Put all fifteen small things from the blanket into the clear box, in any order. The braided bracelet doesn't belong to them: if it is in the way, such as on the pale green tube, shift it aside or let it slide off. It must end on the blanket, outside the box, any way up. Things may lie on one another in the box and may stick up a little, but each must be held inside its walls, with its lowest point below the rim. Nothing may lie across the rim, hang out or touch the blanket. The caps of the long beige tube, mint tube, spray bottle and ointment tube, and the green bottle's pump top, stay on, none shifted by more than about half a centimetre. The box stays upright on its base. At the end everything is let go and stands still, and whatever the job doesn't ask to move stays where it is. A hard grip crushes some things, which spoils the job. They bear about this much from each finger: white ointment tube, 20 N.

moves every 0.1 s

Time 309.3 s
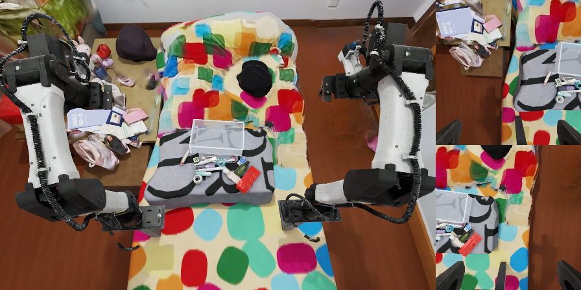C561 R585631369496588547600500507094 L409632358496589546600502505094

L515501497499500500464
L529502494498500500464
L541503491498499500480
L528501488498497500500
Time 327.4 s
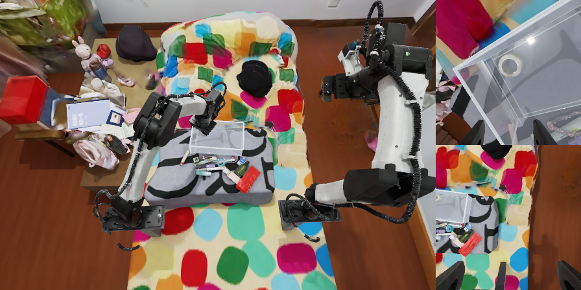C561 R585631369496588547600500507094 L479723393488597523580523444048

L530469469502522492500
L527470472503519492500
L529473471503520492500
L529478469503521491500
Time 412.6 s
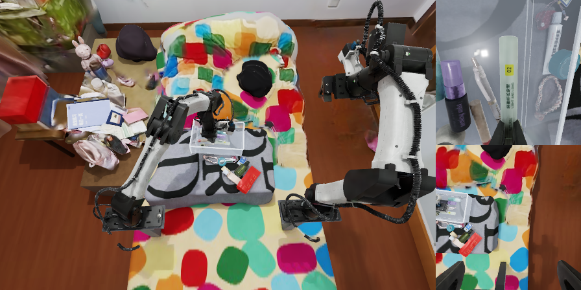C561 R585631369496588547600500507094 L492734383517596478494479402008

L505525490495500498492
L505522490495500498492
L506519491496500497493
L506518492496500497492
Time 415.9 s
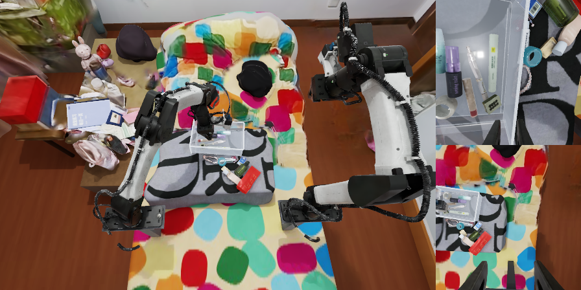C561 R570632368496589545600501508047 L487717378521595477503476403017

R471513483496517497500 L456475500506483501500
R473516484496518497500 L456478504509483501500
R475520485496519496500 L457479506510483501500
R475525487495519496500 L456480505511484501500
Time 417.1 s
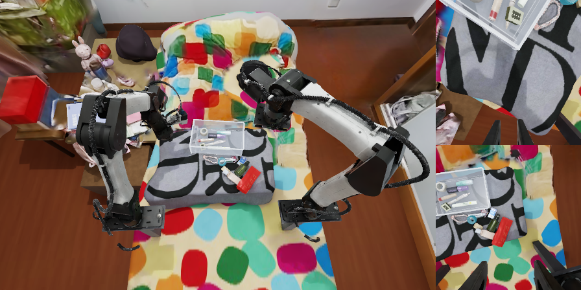C561 R539657357512594531598495479047 L445709372523597499548487413017

R483541500500514497500 L451491501509485505500
R485543500500513497500 L450492500509484505500
R487544500500513497500 L450492500509485506500
R488545500500512498500 L450493499508485506500
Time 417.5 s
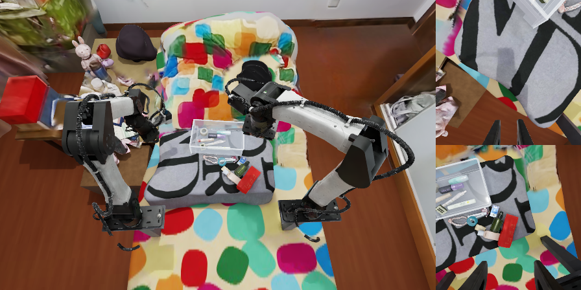C561 R533670356515595527595493468047 L431708370521598506562491422017

R488546499500512498500 L465493502507490505500
R489547498500511498500 L479493504506494505500
R490548498499511498500 L491494505506498504500
R491549498498511498500 L494494504505499504500
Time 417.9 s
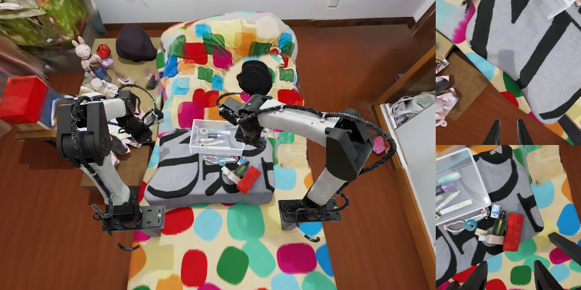C561 R530684356519595524591492459047 L425708370519598509567494426017

R493550497498511499500 L495494503505499503500
R493550495497510499500 L495493503505499503500
R494551494497510499500 L496494503504499503500
R494551494497510500500 L497496503502500502500
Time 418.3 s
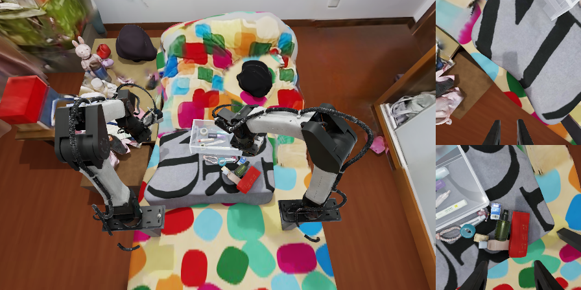C561 R527699356521596519587491451047 L424706371517598512567498426017

R496551494496510499500 L498500501
R498551493496510499500
R499551494496510499500
R501549493496510499500
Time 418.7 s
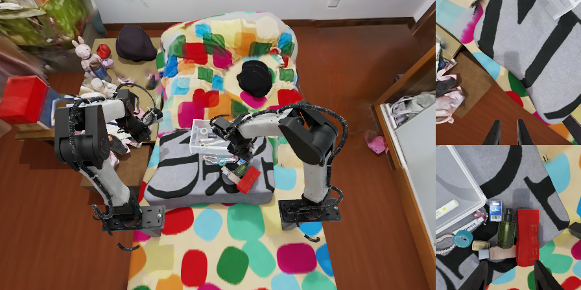C561 R525713356521597515582490444047 L424706371516598513567499426017

R503537493497508499500
R504531494497507499500
R505528494497506498500
R506528493496506497500
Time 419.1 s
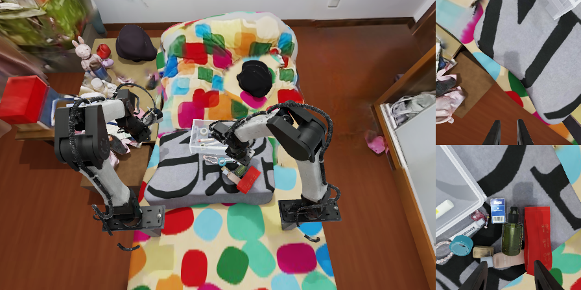C561 R523722356520597513580492440047 L424706371516598513567499426017

R508527491496505496500
R509522491496505497500
R509518492497504497500
R510517492497504496500
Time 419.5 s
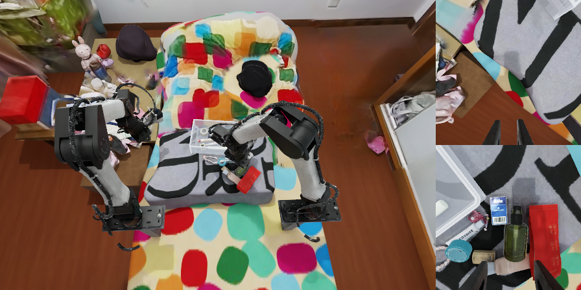C561 R522727356519598512578493438047 L424706371516598513567499426017

R512517490496504495500
R513518490496504495500
R512517490496504495500
R512514491496503495500
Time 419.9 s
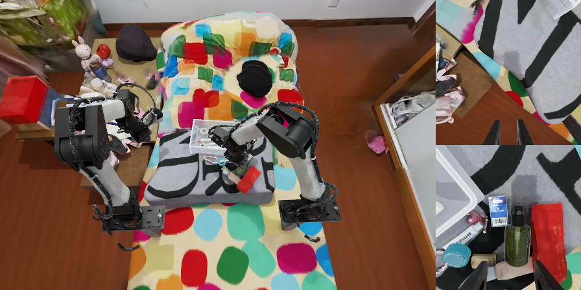C561 R522730355519598511577492436047 L424706371516598513567499426017

R513511490496502495500
R513508491496502495500
R513507491496502495500
R513507491496502495500
R513507491496502494500
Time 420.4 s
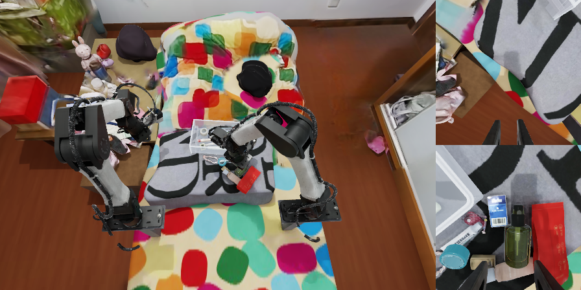C561 R522731355519598510576492436047 L424706371516598513567499426017

R513507491497502495500
R512505493497501495500
R510501494498501496500
R506500497498500497500
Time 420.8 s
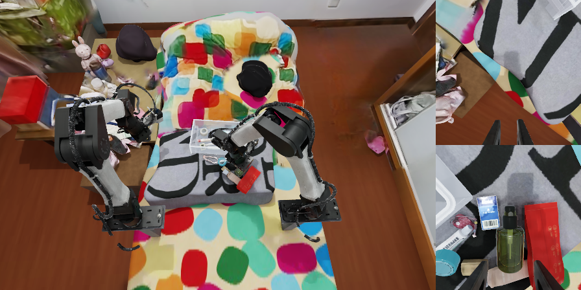C561 R524732353521597508575489435047 L424706371516598513567499426017

R505499498
R503499499
hold
hold
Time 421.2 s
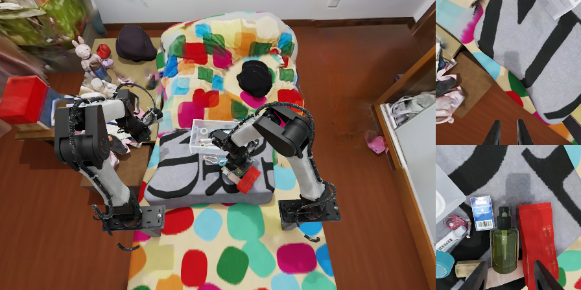C561 R525732352523597506575486435047 L424706371516598513567499426017

hold
R499500502
R498500502
R498500502
R498499502
R498499502
R498499502
R497502502
R495505502
R494507502
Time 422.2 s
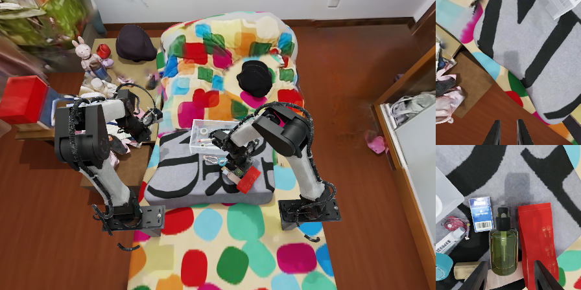C561 R525733353524597506574485435047 L424706371516598513567499426017

R494508502
R493507502
R492505503502500502500
R492503503503500503500
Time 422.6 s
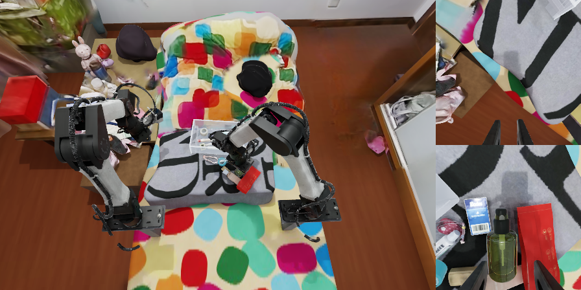C561 R526735352526597505574483435047 L424706371516598513567499426017

R492501503503500503500
R492501503503500503500
R492501503503500503500
R492501503503500503500
